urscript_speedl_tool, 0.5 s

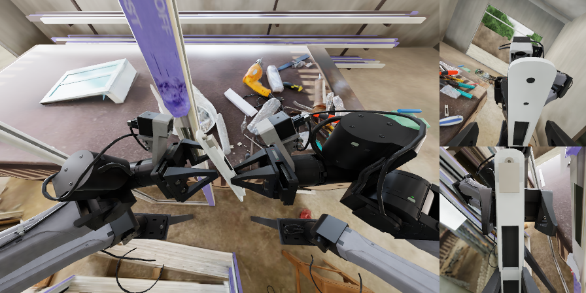R 32 245 63, -99 17 -4, 4 46 88, 20. L -18 225 86, 98 -19 11, -1 -50 -87, 69. Camera 552, -1 89 46, 100 1 0

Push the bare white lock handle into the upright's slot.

speedl(in_tool([-0.001, 0.000, 0.000, 0.00, 0.00, 0.00]), a=5) # right
rq_move(255) # right
speedl(in_tool([0.002, 0.001, 0.001, 0.00, 0.01, 0.01]), a=5) # left
rq_move(63) # left
